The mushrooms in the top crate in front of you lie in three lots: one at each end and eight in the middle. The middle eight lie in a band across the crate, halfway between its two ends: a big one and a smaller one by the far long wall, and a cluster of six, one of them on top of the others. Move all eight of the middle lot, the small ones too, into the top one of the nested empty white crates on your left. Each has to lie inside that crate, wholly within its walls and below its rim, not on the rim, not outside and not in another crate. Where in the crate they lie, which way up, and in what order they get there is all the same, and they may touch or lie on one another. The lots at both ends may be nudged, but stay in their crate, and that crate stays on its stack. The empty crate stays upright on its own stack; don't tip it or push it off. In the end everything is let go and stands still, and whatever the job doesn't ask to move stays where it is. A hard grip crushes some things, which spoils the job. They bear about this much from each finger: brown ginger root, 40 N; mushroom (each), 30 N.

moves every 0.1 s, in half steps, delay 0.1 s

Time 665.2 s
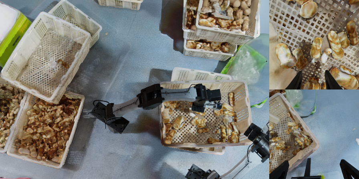C574 R642885307531589534578497438095 L587951355512599498477501403042

L526516481494508492500
L524514482494508492500
L520514482495508494500
L517514481493506495500
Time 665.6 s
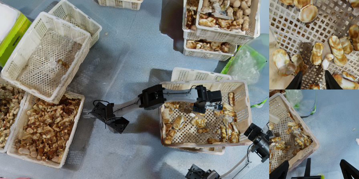C574 R642885307531589534578497438095 L590954355514599498477501403042

L512518479494506496500
L508520480494506496500
L505520482495506498500
L502518481493506499500
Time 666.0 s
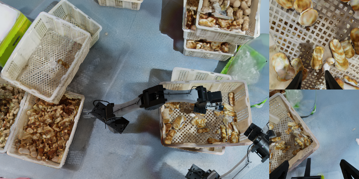C574 R642885307531589534578497438095 L591956354515599498476502403042

L503510483493506499500
L503508483493506499500
L501508484494506501500
L501508484494506501500
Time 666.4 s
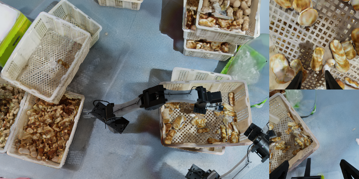C574 R642885307531589534578497438095 L591957354515599498476502403042

L501506484494506501500
L502504486496504500500
L503500488
L503498492
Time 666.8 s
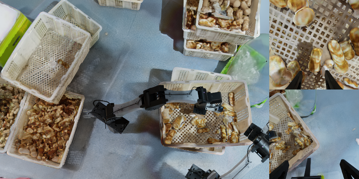C574 R642885307531589534578497438095 L591958352515599496475500403042

L503498496
hold
L502498504
L502498504
L502498504
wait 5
L503504501499502498500
L505510502499504498500
L506512499
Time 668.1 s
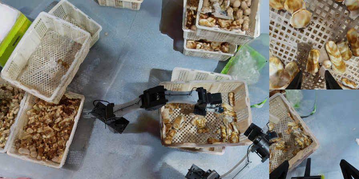C574 R642885307531589534578497438095 L592958352516599495474499404042

L504516498500506500500
L505518497500508500500
L505512497500506500500
L506512499
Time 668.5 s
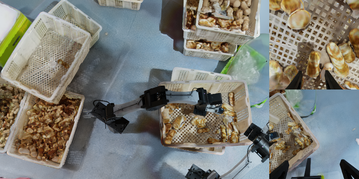C574 R642885307531589534578497438095 L592961352515599495471500404042

L508512498499504498500
L508510498
L507512497
L505514497
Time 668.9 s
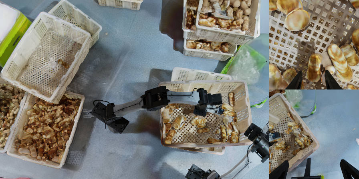C574 R642885307531589534578497438095 L593963352515599495470500405042

L505514497
L503516496
L503518496
L501516497
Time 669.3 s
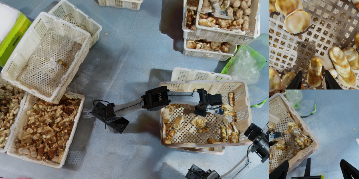C574 R642885307531589534578497438095 L594965352516599495470500405042

L501518497
L500520496
L500518496
L498522496
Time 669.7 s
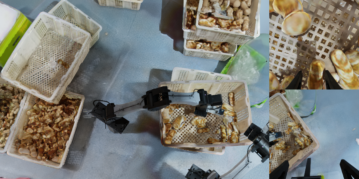C574 R642885307531589534578497438095 L595967352516599495470500405042

L498524496
L498522496
L496518495
L494512496
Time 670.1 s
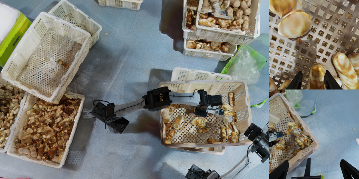C574 R642885307531589534578497438095 L595969352516599495470500405042

L494508496499502503495
L494506496499502503495
L494506496499502503495
L494506496499502503495
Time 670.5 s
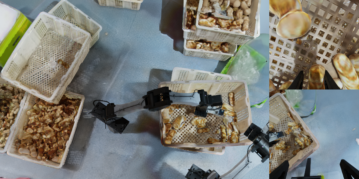C574 R642885307531589534578497438095 L595969352516599495470500405037

L494506496499500503495
L493506499
L493506499
L495506498
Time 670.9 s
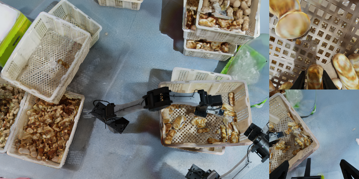C574 R642885307531589534578497438095 L595969351516599494469500405032

L497504499
L499500498500500500495
L500500500500500500495
L500498500500500500495
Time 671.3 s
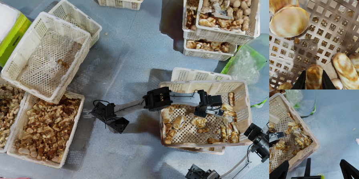C574 R642885307531589534578497438095 L594970351515599494469499405028

hold
hold
hold
L500498500500500500495
L500498500500500500495
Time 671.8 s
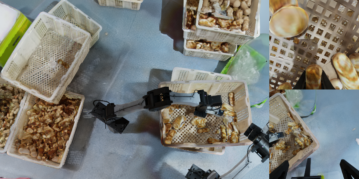C574 R642885307531589534578497438095 L594970351515599494469499405026

L500498500500500500495
L500498500500500500508
hold
hold
